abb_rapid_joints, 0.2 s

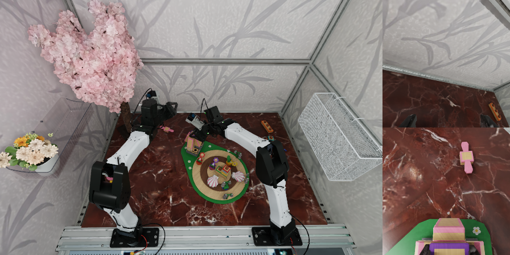R joints 31 125 106 -28 -24 -22, 459 52 132, 31 67 -68, 89 -45 -3, 31. L joints -12 97 77 5 13 -36, 514 159 280, 87 -42 -26, -18 -76 62, 55. Camera -128 68 882, 64 -1 -77, -1 -100 0
T_ROB_R: MoveAbsJ [31.0,125.3,105.6,-28.3,-24.2,-22.4], vmax, fine, tool0;
T_ROB_R: g_MoveTo 30.6;
T_ROB_L: MoveAbsJ [-12.1,96.8,76.9,4.5,13.5,-35.9], vmax, fine, tool0;
T_ROB_L: g_MoveTo 54.8;

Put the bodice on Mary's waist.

T_ROB_R: MoveAbsJ [31.7,128.8,109.8,-37.1,-21.5,-23.2], vmax, fine, tool0;
T_ROB_R: g_MoveTo 0.0;
T_ROB_L: g_MoveTo 55.4;
